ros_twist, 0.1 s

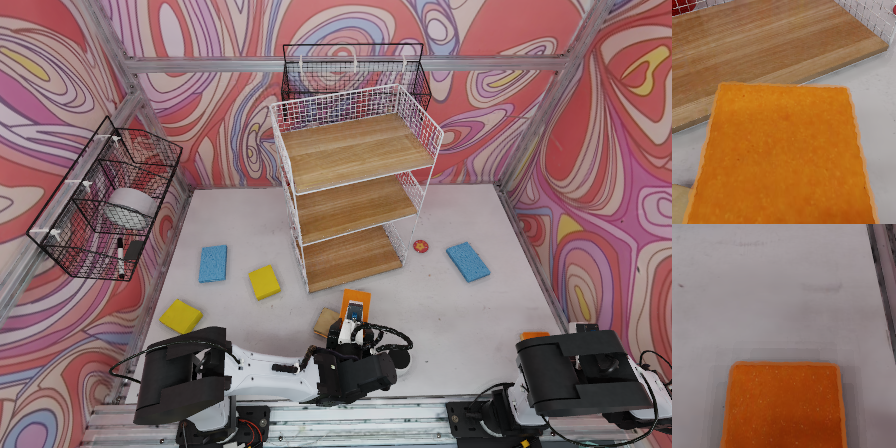R 124 -468 71, 78 0 -63, 0 -100 0, 91. L 191 8 98, 88 -16 -45, -19 -98 -2, 56. Camera -107 51 857, 62 -1 -78, -2 -100 0

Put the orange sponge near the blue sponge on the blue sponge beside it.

right_twist: {linear: {x: 0.000, y: 0.000, z: 0.000}, angular: {x: 0.00, y: 0.00, z: 0.00}}
right_gripper: {position: 0.091}
left_twist: {linear: {x: -0.017, y: 0.074, z: 0.009}, angular: {x: -0.03, y: -0.04, z: 0.04}}
left_gripper: {position: 0.045}
